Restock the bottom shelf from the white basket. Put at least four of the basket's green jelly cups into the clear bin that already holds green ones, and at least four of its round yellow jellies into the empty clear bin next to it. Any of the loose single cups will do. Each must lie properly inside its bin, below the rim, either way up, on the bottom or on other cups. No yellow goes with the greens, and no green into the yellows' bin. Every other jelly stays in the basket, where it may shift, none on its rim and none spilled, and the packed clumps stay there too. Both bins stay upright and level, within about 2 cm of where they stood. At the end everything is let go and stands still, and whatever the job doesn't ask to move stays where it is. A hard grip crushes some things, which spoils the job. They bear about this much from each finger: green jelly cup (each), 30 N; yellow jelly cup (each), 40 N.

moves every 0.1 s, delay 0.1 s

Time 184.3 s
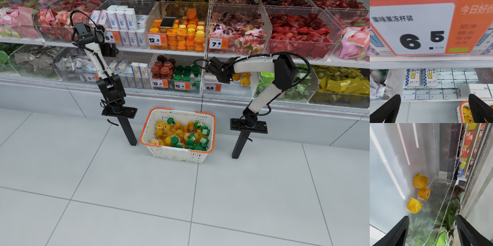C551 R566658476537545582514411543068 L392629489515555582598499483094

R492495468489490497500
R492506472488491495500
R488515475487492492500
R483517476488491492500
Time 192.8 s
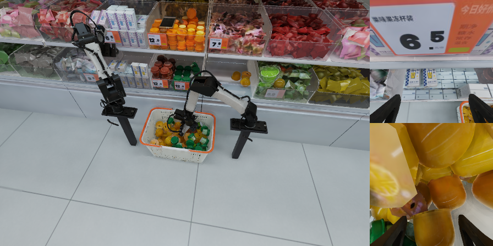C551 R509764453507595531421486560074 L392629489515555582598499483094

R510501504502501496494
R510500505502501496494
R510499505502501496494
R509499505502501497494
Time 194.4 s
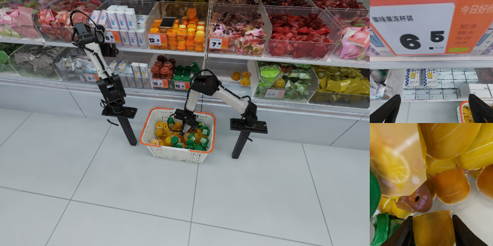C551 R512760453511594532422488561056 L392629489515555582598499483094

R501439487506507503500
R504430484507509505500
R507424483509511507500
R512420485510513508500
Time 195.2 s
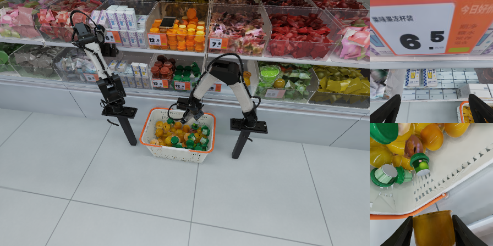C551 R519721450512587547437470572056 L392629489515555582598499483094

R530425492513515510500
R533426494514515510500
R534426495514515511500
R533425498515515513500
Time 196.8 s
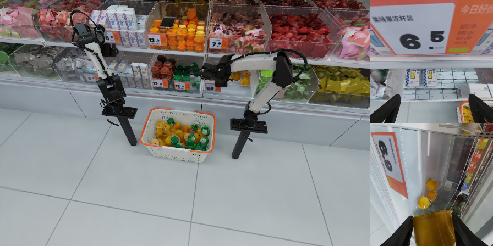C551 R556657463525556579503418558056 L392629489515555582598499483094

R516492524516515513500
R509494518513511512500
R505499515511508509500
R502501513509507507500
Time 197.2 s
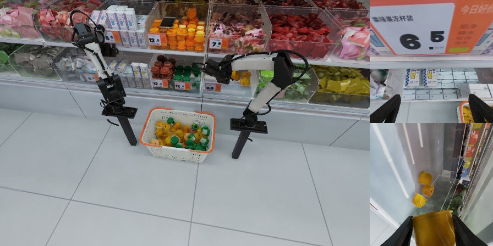C551 R564657471537549579517413546056 L392629489515555582598499483094

R501503511508506506500
R500502510507505506500
R499498506507503507500
R499497505507503507500
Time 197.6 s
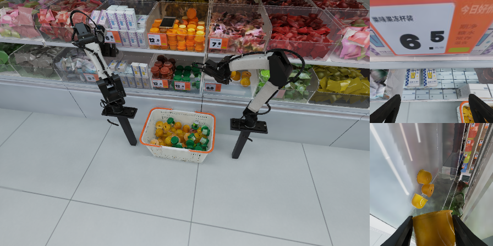C551 R566659474542547578518412543056 L392629489515555582598499483094

R501497505507503506500
R501497504506503506500
R497495503505502507500
R492492503505500508500
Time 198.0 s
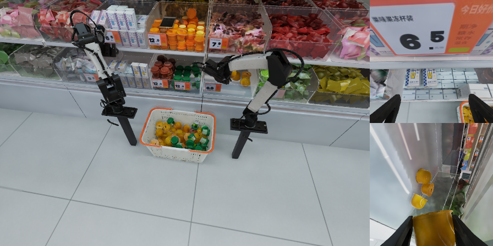C551 R567660475544546577520411542056 L392629489515555582598499483094

R491492502505499508500
R492491502505499509500
R492491502506499509500
R492491502505499508500
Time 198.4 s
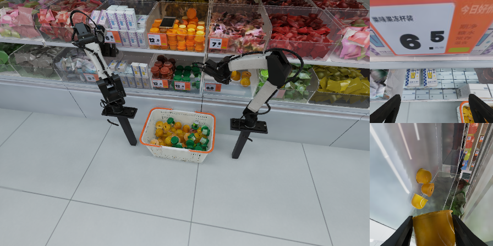C551 R567660476544546577520411542056 L392629489515555582598499483094

R492491502505499508500
R493491501505499508500
R493491501505499508500
R493491501505499508500
R493491501505499508500
R493491501505499508500
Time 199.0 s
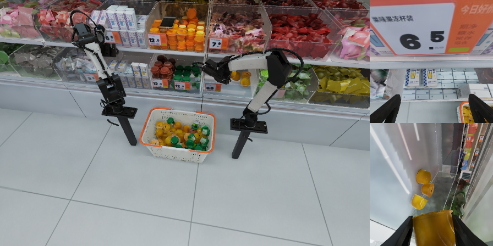C551 R567660476544546577520411542056 L392629489515555582598499483094

R494492501504499507500
R495493500504500506500
R497495500502500504500
R497496500502500503500
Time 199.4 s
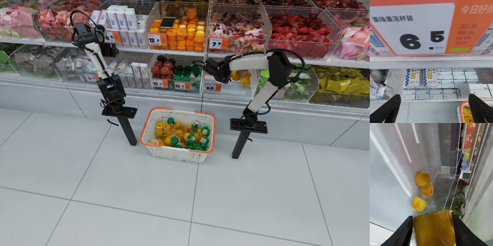C551 R566659476542546578524411539056 L392629489515555582598499483094

R497497500501500503500
R497497500501500503500
R497496500501500503500
R497496500501500503500
R497497500501500503500
R497496500501500503500
R497497500501500503500
R497497500501500503500
R497496500501500503500
R497496500501500503500
R497496500501500503500
R502494503503499499500
R506491507505498496500
R511489513507498494500
R516489516508499491500
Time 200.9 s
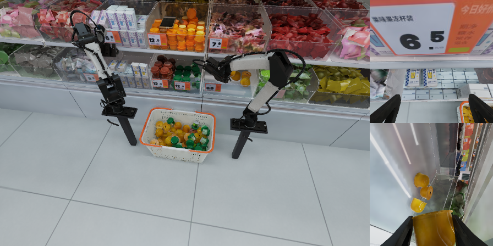C551 R566658477541544580524410537056 L392629489515555582598499483094

R515497522506501488500
R510504525504501487500
R507508527503502489500
R507512528503503491500
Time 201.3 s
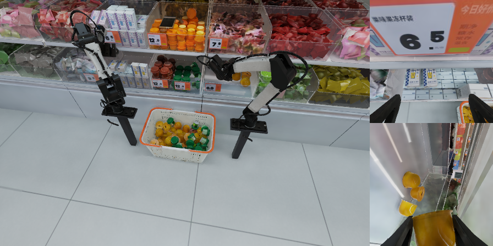C551 R571657482545537581518407533056 L392629489515555582598499483094

R507512525504504494500
R507512521505505497500
R507518516505507500500
R508525512505509502500
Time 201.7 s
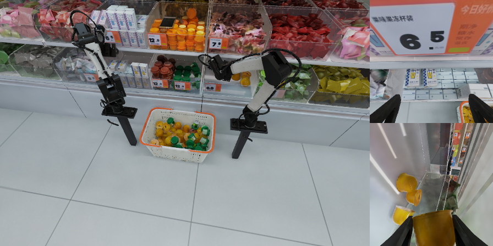C551 R573661490551532580514405529056 L392629489515555582598499483094

R508529509502509502500
R507529507500510503500
R504528509498509506500
R501527513495508509500
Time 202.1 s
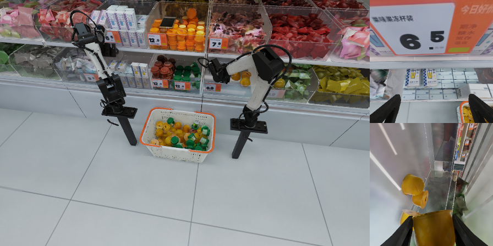C551 R575670493557533575517406529056 L392629489515555582598499483094

R498523518496506514500
R496523520497503518500
R493526518497499518500
R489527517498496517500
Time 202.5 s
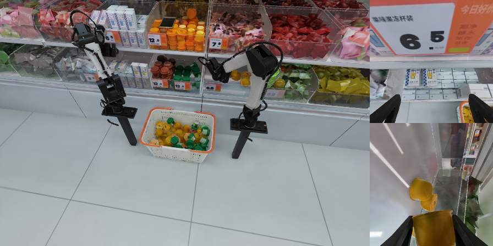C551 R576675498559541570528409530056 L392629489515555582598499483094

R486523515500495515500
R485520514501494514500
R487519512500494511500
R490520510499495509500
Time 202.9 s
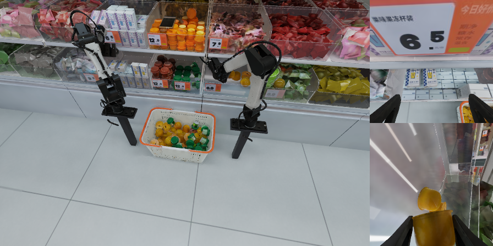C551 R574679502551547572539413529056 L392629489515555582598499483094

R493520508498495506500
R496519506497496504500
R499513505499498502514
R501507505500500500512
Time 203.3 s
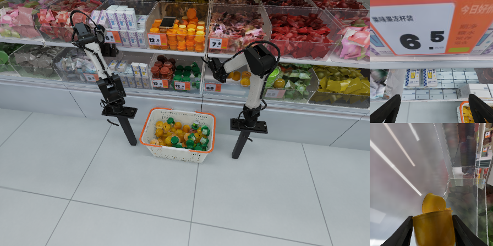C551 R572681504547549574544415528056 L392629489515555582598499483094

R500507503500500500506
R501508502
R501508502
R501508502
